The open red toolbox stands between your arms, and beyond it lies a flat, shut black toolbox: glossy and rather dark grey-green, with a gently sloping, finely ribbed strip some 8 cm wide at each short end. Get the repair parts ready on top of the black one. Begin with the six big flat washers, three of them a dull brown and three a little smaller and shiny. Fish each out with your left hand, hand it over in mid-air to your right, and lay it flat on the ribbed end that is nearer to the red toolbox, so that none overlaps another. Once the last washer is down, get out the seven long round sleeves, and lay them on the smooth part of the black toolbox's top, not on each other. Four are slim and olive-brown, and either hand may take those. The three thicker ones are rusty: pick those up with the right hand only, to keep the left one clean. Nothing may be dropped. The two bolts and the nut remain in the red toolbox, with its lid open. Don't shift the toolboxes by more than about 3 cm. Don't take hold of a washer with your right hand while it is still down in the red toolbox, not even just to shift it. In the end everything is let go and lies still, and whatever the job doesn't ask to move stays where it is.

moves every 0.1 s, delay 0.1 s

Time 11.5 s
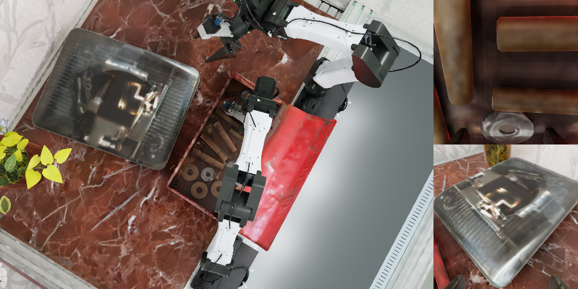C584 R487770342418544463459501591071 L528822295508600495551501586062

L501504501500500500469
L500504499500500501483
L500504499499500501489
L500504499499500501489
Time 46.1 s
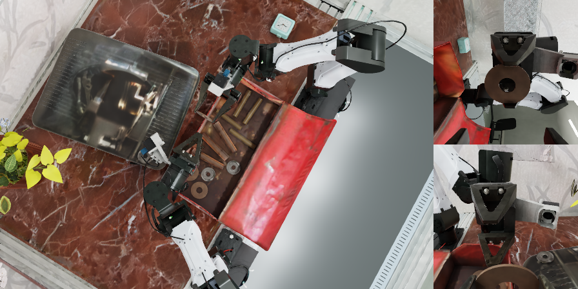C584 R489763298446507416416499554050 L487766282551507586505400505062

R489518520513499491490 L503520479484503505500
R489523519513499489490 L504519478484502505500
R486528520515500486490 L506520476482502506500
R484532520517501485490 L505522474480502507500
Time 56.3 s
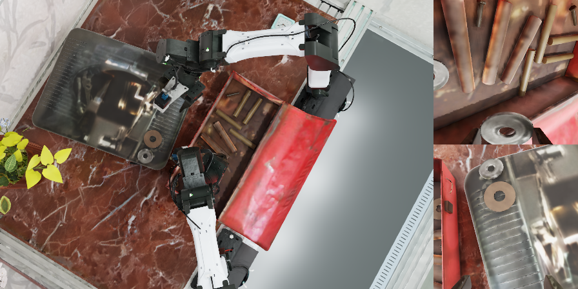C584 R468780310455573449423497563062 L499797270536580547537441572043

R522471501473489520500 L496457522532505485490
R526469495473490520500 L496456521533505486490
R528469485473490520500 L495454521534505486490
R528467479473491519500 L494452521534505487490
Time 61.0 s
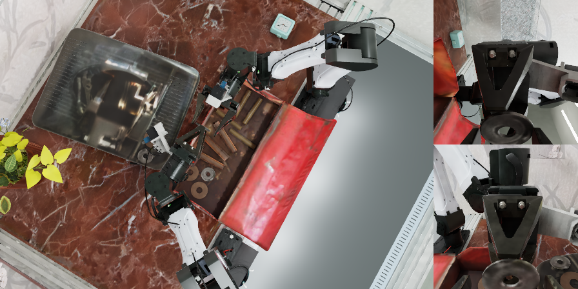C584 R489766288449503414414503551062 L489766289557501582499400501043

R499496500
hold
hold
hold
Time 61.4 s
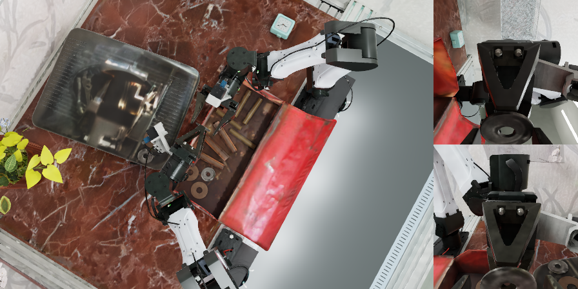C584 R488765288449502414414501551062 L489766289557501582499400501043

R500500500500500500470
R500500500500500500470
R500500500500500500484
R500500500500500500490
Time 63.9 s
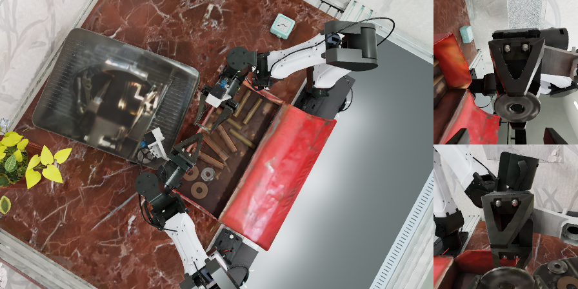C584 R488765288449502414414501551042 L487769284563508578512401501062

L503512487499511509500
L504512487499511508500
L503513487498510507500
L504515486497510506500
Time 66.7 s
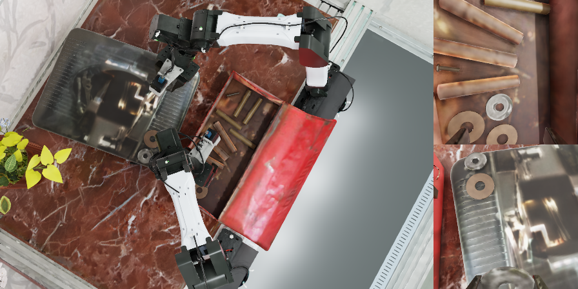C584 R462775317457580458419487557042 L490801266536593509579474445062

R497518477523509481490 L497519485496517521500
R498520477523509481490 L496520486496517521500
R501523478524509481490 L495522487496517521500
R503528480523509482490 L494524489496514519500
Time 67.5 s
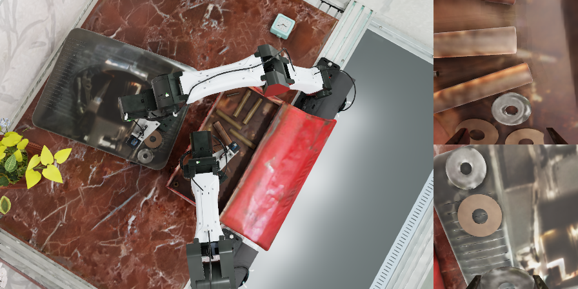C584 R452785296475597498421480558042 L490814263500600504565502424062

R511521506508504492490 L499515492495502501500
R510520503507503493490 L500514490494502500500
R509517502505502493490 L501511489494502499500
R509519501504501493490 L501509489494501499500
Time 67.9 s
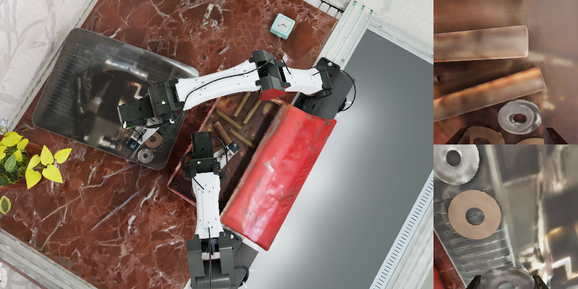C584 R453788297477597504423479560042 L489817264498600505564505423062

R509519501503501493490 L501507488493501499500
R509517501502500494490 L502506488493501499500
R510518501502500494490 L502506487493501499500
R511519501502500493490 L502505487493501499500
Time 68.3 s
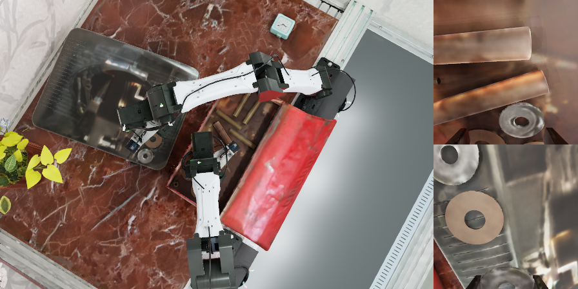C584 R453791297479598505422480560042 L489818264498600505564505423062

R510515501502500494490 L502505488493501499500
R508512501502500495490 L502503489494501499500
R509512501502500495490 L501501493496501499500
R509512500502500495490 L501499496
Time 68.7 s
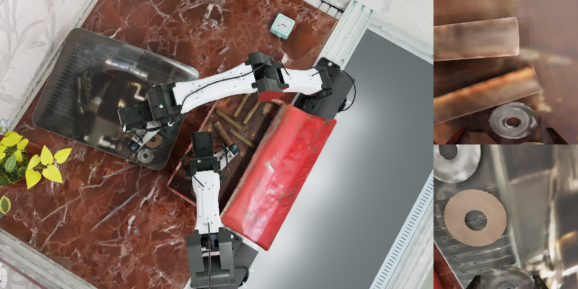C584 R453792297480598506422480560042 L489819261499600499563500423062

R510512501502500494490
R508510500501500495490
R506507500501500496490
R506504501501500497490 L500499502
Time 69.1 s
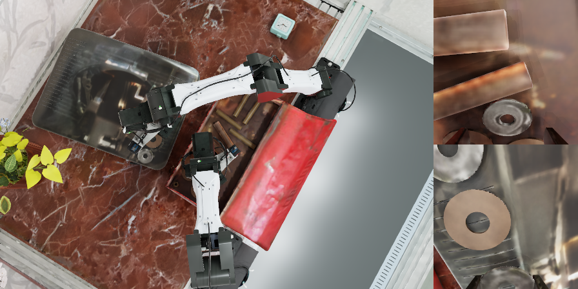C584 R454794297482598506422482560042 L489819260499600498563499422062

R505502501 L500499502
R503500501 L500499502
R501498501 L500499502
R500498500 L500499502
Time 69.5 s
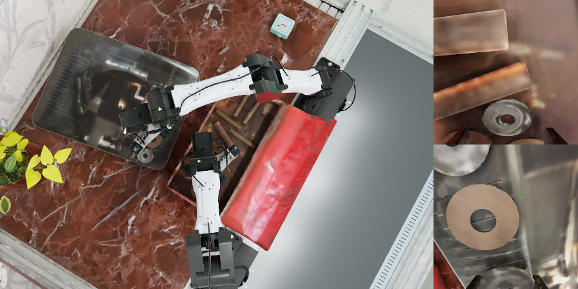C584 R455795297484599507422483560042 L489819260499600498563499422062

R499498500 L500499502
R499497500 L501499502
R499498500 L501499502
R499498500 L500499502
R499498500 L500499502
R499498500 L500499502
R499498500 L500499502
R499498500 L500499502
R499498500
R499498500
R499498500
R499498500
R499498500
R498499499 L502501501
R498501499 L504502502
R498502499 L504505501
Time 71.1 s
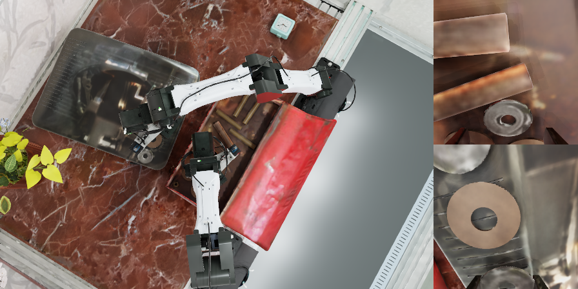C584 R455795297484599507422483560042 L490819261499600499563499422062

R498504499 L503507501
R499506499 L501510499
R500508499 L501512497
R501507499 L501512495
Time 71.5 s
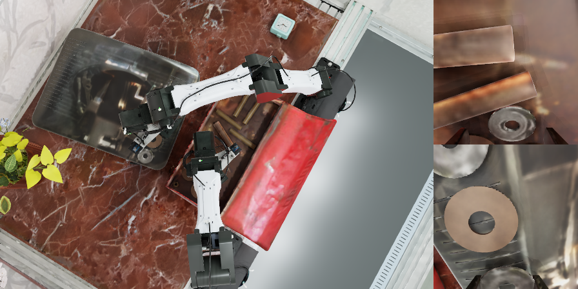C584 R455796297484598507422483560042 L490820262499600501562501422062

R500504499 L501510494
R500502499 L501508493
L502508493
L502508492
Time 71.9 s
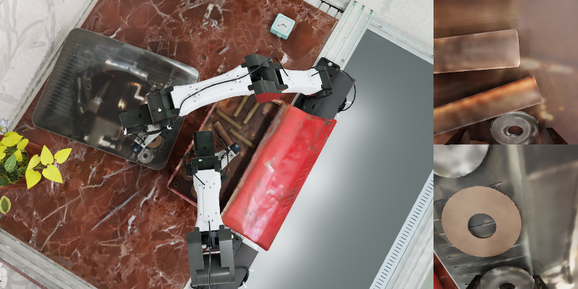C584 R455797297484598507422483560042 L490820263499600501562502422062

L502508492497499500500
L501506493
L501503496
L500502498
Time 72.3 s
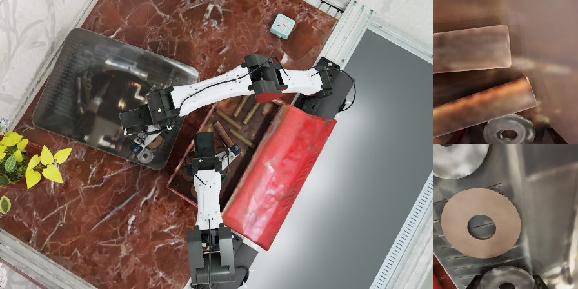C584 R455798297484598507422483560042 L490822261499600500563500422062

L500502498
R500499500500500500514 L500502498499499500469
R500499500500500500511 L500502498499500500469
R500499500500500500508 L500502498499500500483
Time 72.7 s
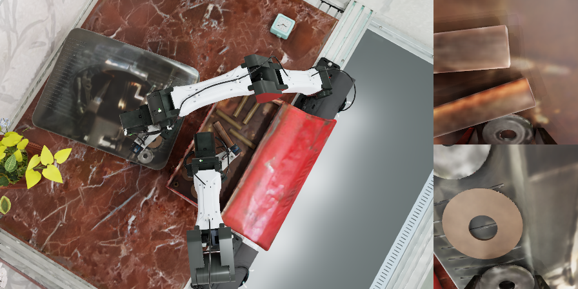C584 R455798297484598507422483560053 L490822261500600499563500422043

L500502498500500500489
L500502498500500501489
L500502498500500501489
L500502498
L500502498
L500502498
L500502498
L500502497
L500502497
L500502497
L500502497
R500494500500500500513 L500502497
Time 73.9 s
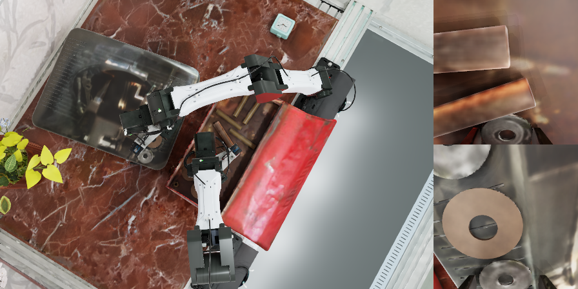C584 R455798297484598507421483560053 L490822261499600499563500422043

R500489500500500501513 L500502497
R499477502496499502507 L500496498
R501469504493499503500 L500491499
R500463514487498506500 L500481500500498498490
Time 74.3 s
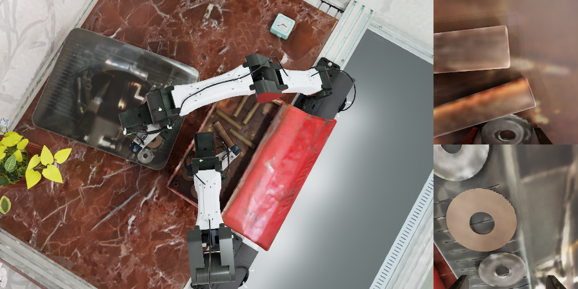C584 R454793296482598506422482560065 L490822261499600499563500422043

R500459523481496510500 L500471501500496495490
R498464533476496513500 L500463503501491489490
R494472533475494515500 L500459506503487484490
R495480524474492516500 L499461504503484481490
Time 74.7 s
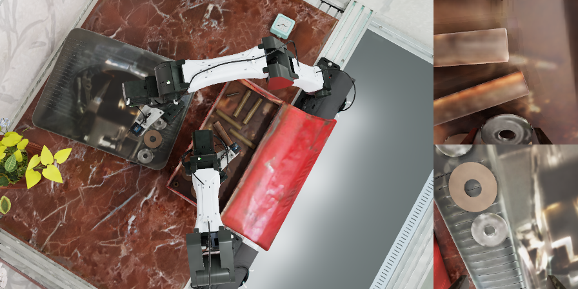C584 R457783308475596489424488564065 L490816262507600499568495427043

R498484516473490517500 L502464503503483479490
R508482504473490518500 L505466503503483478490
R513476495472490520500 L506465505503483477490
R516472486472490521500 L505465507504483477490
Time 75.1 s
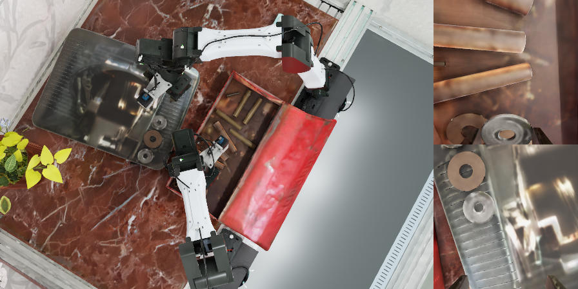C584 R462782316466588466423495564065 L490809263526597502578481440043

R516471482472491522500 L505465508504483477490
R517473479472491521500 L505467508504483477490
R518475479472492521500 L505468508504483476490
R518474479472493521500 L505469509504483476490
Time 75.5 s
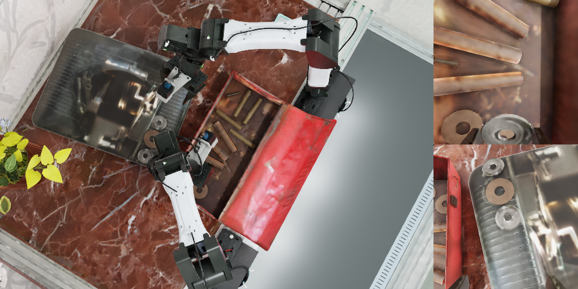C584 R470777311457571444420498560065 L489803265543589511582466454043

R519474479472493520500 L505469510504483476490
R519472479472493520500 L504470511504483476490
R520471479472493521500 L503470512504483476490
R522471480473494520500 L502470512504483476490
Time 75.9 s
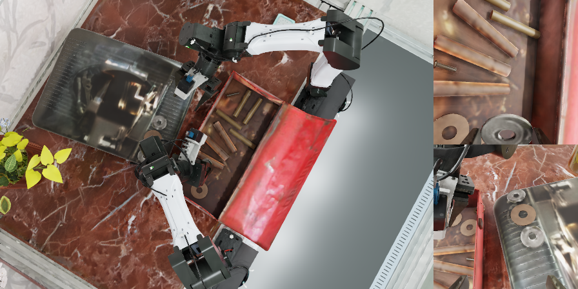C584 R478775306450549428418502558065 L489797267558579522580450467043

R522470481475494519500 L502469513504483476490
R520469483478494519500 L501468513505482475490
R519469484480494518500 L501468514505482475490
R520471483482495517500 L500469513505482475490
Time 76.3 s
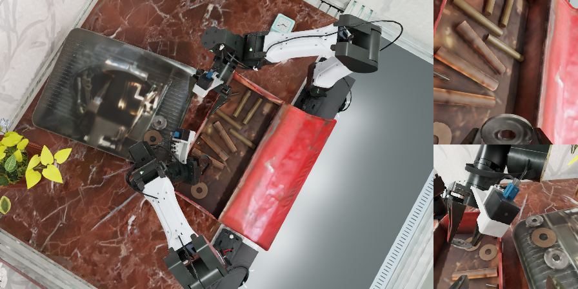C584 R486771301447525419417505556065 L489792270568565534573434480043

R521472482483495516500 L500471513505482475490
R517474480487495514500 L499471513505482476490
R511475481490496513500 L498469514506481477490
R506478488493498511500 L497465515507481477490
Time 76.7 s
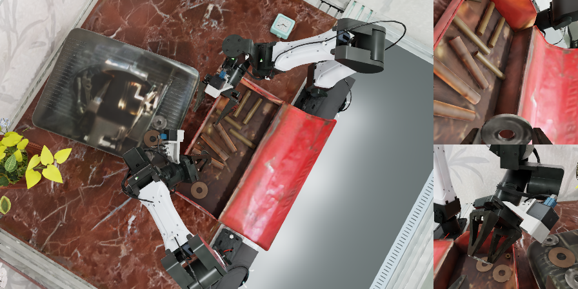C584 R490767295449509415415506552065 L490788273574549546558419493043

R503486495496499508500 L495462515508481478490
R501494500498501505500 L494462516509483480490
R501499501499501503500 L493464515508484481490
L493466514508486484490
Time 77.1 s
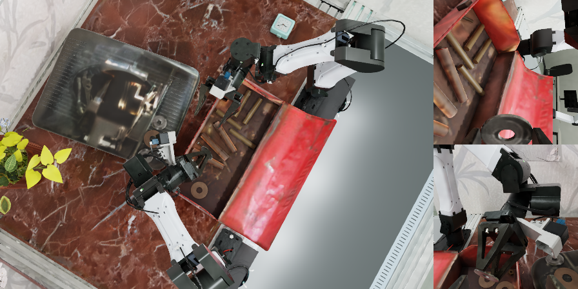C584 R491763293450503414414502550065 L490783275572534560541409503043

R501503500 L491466514509487486490
R501503500 L490467514509489488490
R500502500 L491467514509490489490
L491466514509490490490
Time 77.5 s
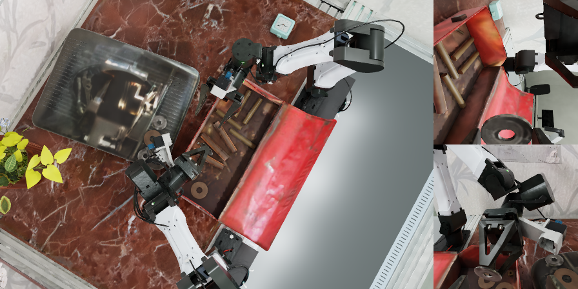C584 R491764293449502414414501551065 L489780278567524570525404508043

L492465513510491491490
L493462514510490492490
L492460515511490492490
L494459517511488492490
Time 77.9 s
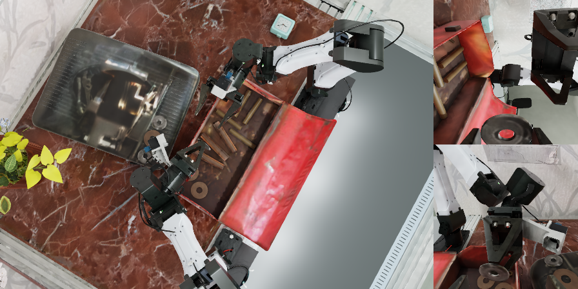C584 R491764293449502414414501551065 L488777280562514577510401510043

L495460518511488493490
L495462517510488495490
L493467515510489497490
L494474513509491499490
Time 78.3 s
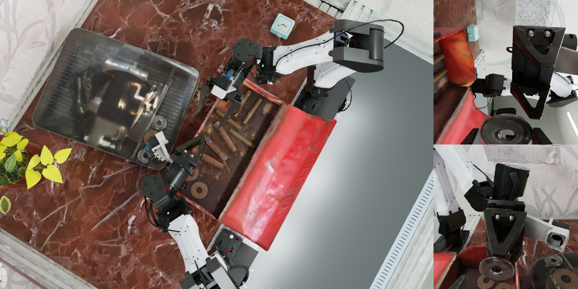C584 R491764293449502414414501551065 L488771284556506582499400508043

L496479512508493501490
L497482512507495502490
L498483511507495503490
L498483511507496503490
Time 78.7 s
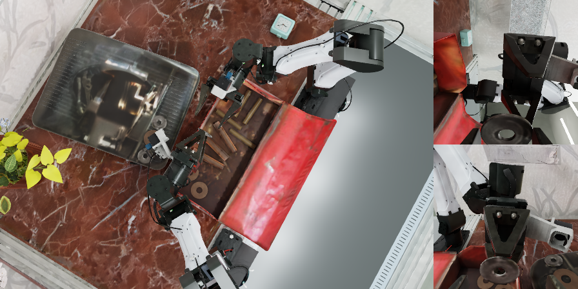C584 R491764293449502414414501551065 L489770287554504584496400508043

L496482509508496504490
L495482507508496505490
L494481505508497505490
L495481505508497505490
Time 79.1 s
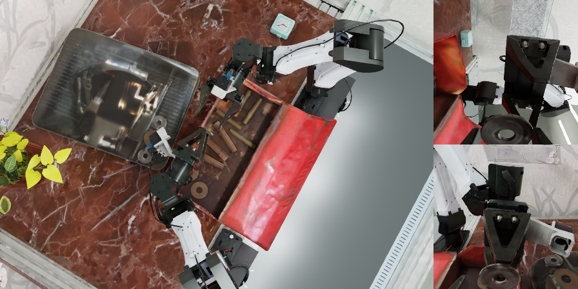C584 R491764293449502414414501551065 L490771288553505585495401509043

L495481504508498505490
L495481504509498505490
L496481504508498505490
L497485503506498504490
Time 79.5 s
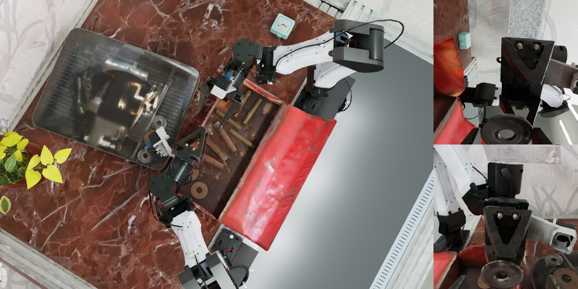C584 R491764293449502414414502551065 L489768288552502585497400505043

L498490502504499503490
L499494500502499502490
L500497499
hold
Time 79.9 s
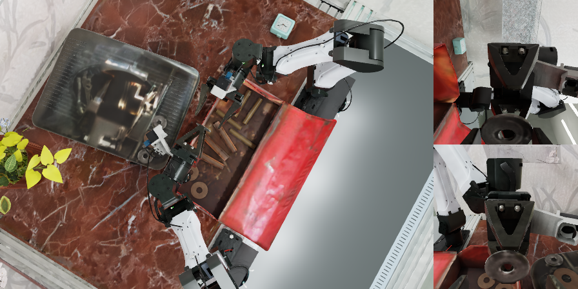C584 R491764293449502414414502551065 L488766289551501586498400502043

hold
L501502500
L500502500
L500502500
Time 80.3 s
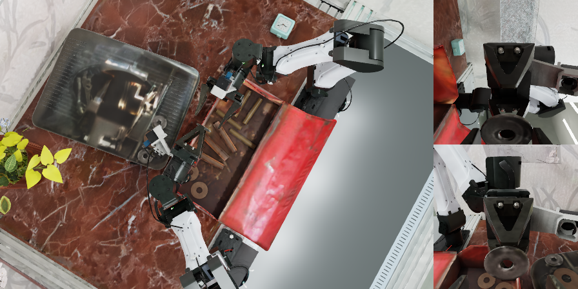C584 R491764293449502414414502551065 L488765289551500586500400501043

L501502500
L501502500
hold
hold
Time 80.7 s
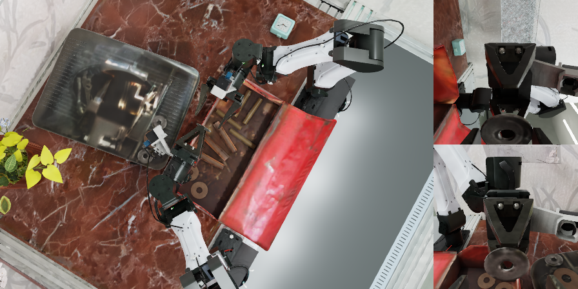C584 R491764293449502414414502551065 L488766289551501586499400501043

hold
hold
hold
R498500496
R497501492
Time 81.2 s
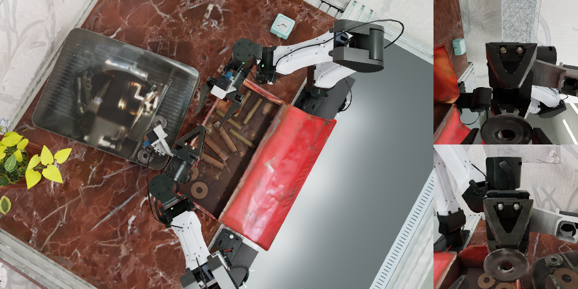C584 R491764293449502414414502551065 L488766289551501586499400502043

R495501491
R495499495
R494496496
R493494496500501503500
